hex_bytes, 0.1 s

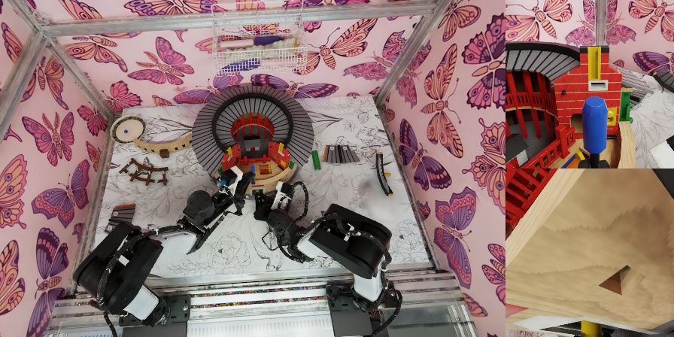R 12 820 298, -44 34 83, 70 71 8, 11. L -14 686 313, 73 0 68, 68 0 -73, 4. Camera 869, -1 90 44, 100 1 0

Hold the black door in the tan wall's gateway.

800800800800800800FFF7D1801801800800800FFF
